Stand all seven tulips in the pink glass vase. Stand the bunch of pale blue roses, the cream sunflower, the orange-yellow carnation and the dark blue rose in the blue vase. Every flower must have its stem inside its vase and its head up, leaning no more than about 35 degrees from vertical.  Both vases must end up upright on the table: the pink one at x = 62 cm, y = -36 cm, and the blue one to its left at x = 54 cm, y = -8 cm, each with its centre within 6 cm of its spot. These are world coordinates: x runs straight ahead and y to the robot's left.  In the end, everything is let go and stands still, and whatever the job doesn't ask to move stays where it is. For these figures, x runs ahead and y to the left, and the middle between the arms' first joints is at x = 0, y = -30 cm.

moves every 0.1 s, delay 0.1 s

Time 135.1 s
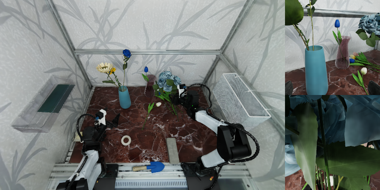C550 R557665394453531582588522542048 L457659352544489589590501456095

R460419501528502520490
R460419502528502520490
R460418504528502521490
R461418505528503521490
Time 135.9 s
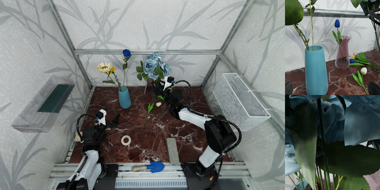C550 R523632396447477582576529558048 L457659352544489589590501456095

R464432497527503521490
R463438496527503521490
R466450495525503518490
R470459495523504516490
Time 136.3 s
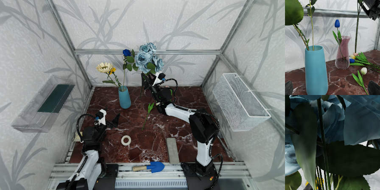C550 R506616397453449572569529566048 L457659352544489589590501456095

R478468495519504512490
R481475496516504510490
R484481496514503508490
R485486497512503506490
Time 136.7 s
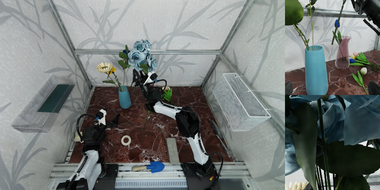C550 R495609397461431561565526571048 L457659352544489589590501456095

R487491498509503504490
R488494499507503502490
R492495499505503501490
R493496500504503501490
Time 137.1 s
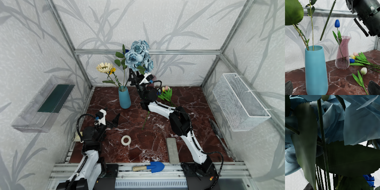C550 R489607396466423554564523573048 L457659352544489589590501456095

R493497501504503500490
R491498501504502500490
R490501502503502500490
R490501502502502499490
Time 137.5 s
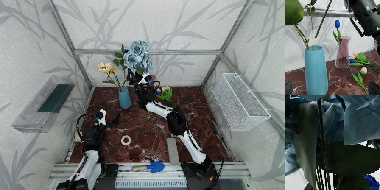C550 R487606396469419550563522574048 L457659352544489589590501456095

R492501502
R495501502500502498490
R497500503500502497490
R497500503499503497490
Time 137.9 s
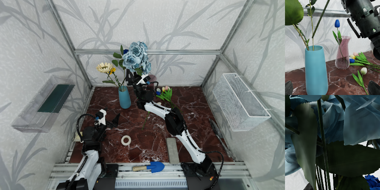C550 R486606396470418549563522575048 L457659352544489589590501456095

R497501503499503497490
R497501503499502497490
R497501503499502498490
R497501503
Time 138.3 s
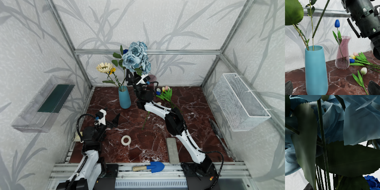C550 R486606396470418549564521574048 L457659352544489589590501456095

R498500502
R498502502
R498503501
R499502501
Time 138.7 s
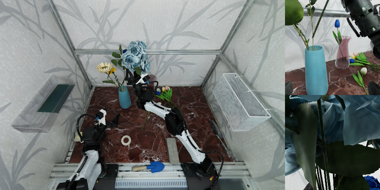C550 R485606396469419550565520573048 L457659352544489589590501456095

hold
hold
hold
hold
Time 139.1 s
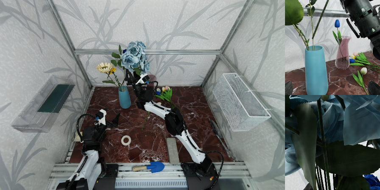C550 R485606396469419550565520573048 L457659352544489589590501456095

hold
R500503501500500500490
R499506503500501499490
R495516507498502496490
R492523511496503494490
R486532515493503490490
R481539518491502487490
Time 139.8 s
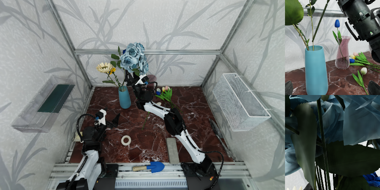C550 R484610398467421552566520572048 L457659352544489589590501456095

R482536516491501488490
R480542515490500487490
R478545514490500486490
R479544513491499487490
